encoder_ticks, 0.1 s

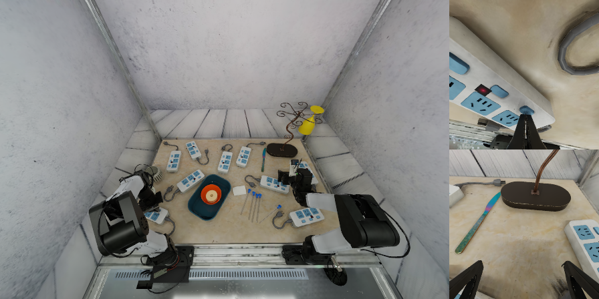R joints 0 90 26 35 4 -1, 396 -315 77, 88 -6 -48, -5 -100 5, 96. L joints 28 92 54 -63 -1 -1, 191 411 48, -15 -6 -99, 47 -88 -1, 0. Camera -55 60 801, 66 0 -75, -1 -100 0
2053,3071,2345,2444,2093,2035,96,2368,3089,2667,1337,2038,2041,0

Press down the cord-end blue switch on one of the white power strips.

2053,3071,2345,2444,2093,2035,96,2370,3129,2665,1353,2037,2041,0
